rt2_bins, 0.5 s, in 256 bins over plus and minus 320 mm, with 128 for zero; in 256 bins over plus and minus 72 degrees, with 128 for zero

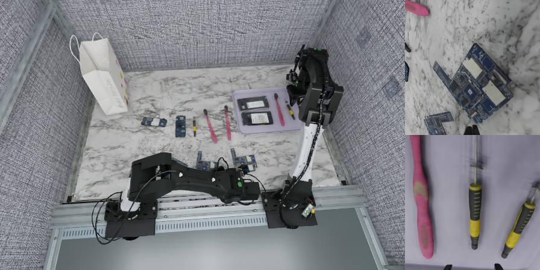R 422 -428 73, -15 -2 -99, 13 -99 0, 30. L 107 -26 74, 62 14 -77, -70 -33 -63, 0. Camera -169 23 902, 48 -1 -88, -6 -100 -2

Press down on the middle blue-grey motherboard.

0 133 126 114 126 123 128 151 136 120 116 124 118 127 255
